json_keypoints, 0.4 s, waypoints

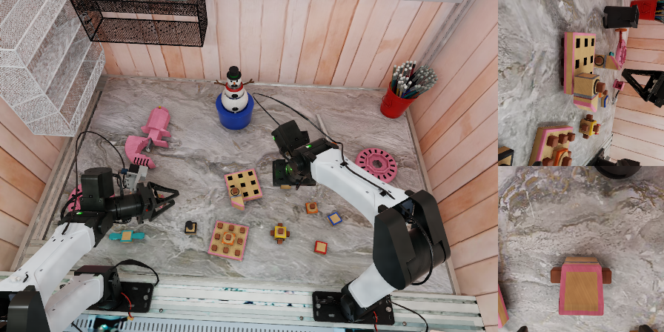R 322 -144 91, 33 2 -95, 7 -100 0, 65. L 232 172 111, 42 -81 -41, 18 -37 91, 43. Camera -91 -30 853, 50 1 -86, 4 -100 2
{"right": {"points": [283.1, -145.8, 204.0, 319.2, -101.2, 90.3, 325.1, -185.9, 90.7]}, "left": {"points": [180.7, 268.6, 160.8, 237.1, 160.1, 140.1, 226.0, 183.4, 82.8]}}

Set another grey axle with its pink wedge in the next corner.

{"right": {"points": [301.1, -143.3, 160.7, 339.2, -98.2, 47.8, 343.5, -183.8, 47.6]}, "left": {"points": [180.7, 268.6, 160.8, 237.0, 160.1, 140.0, 226.1, 183.3, 83.1]}}
